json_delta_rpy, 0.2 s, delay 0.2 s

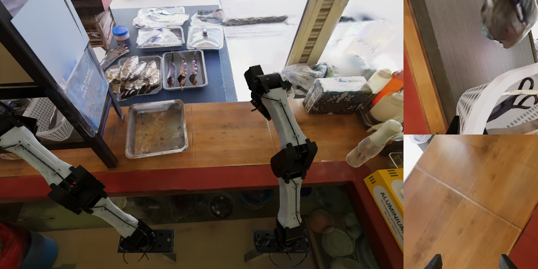R 448 -231 238, 32 -43 -84, -83 -55 -4, 54. L 298 640 311, 52 40 -76, 86 -21 47, 15. Camera -130 33 923, 56 1 -83, 0 -100 -1

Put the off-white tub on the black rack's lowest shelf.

{"right": {"grip": 0.58}, "left": {"position": {"x": -15.7, "y": -13.6, "z": 21.8}, "rotation": {"roll": -0.2, "pitch": -0.1, "yaw": 0.0}, "grip": 0.48}}
